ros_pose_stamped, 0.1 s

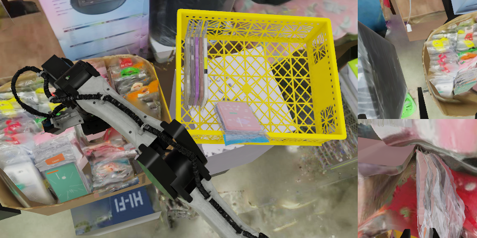R 336 45 1, -2 -2 -100, 95 31 -2, 17. L 278 355 290, 44 -3 -90, 1 -100 3, 94. Camera 57 -84 911, 30 -8 -95, -4 -100 7
right_pose: {position: {x: 0.3361, y: 0.0447, z: 0.0010}, orientation: {x: -0.586, y: -0.810, z: 0.014, w: 0.000}}
right_gripper: {position: 0.0168}
left_pose: {position: {x: 0.2777, y: 0.3549, z: 0.2896}, orientation: {x: 0.975, y: 0.007, z: 0.223, w: 0.014}}
left_gripper: {position: 0.0940}

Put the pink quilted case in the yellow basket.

right_pose: {position: {x: 0.3364, y: 0.0466, z: -0.0029}, orientation: {x: -0.582, y: -0.813, z: 0.006, w: 0.002}}
right_gripper: {position: 0.0181}
left_pose: {position: {x: 0.2775, y: 0.3548, z: 0.2897}, orientation: {x: 0.975, y: 0.006, z: 0.223, w: 0.015}}
